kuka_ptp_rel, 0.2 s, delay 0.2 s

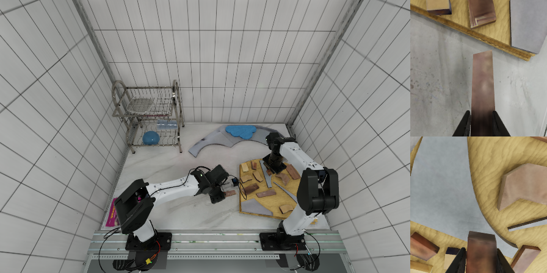R joints 2 99 75 -66 7 62, 313 -306 86, 1 -12 -99, -86 -51 6, 29. L joints -57 93 62 -33 9 15, 185 -34 83, 9 -45 -89, -97 -26 3, 25. Camera -115 49 892, 64 0 -77, 0 -100 0

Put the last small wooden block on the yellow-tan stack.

R: PTP_REL {A1 -6.59, A2 -2.82, A3 -3.64, A4 1.38, A5 -0.74, A6 -6.72}
R: GRIP(0.0)
L: PTP_REL {A1 -4.16, A2 10.31, A3 13.92, A4 -3.95, A5 -2.05, A6 -2.97}
L: GRIP(0.0)
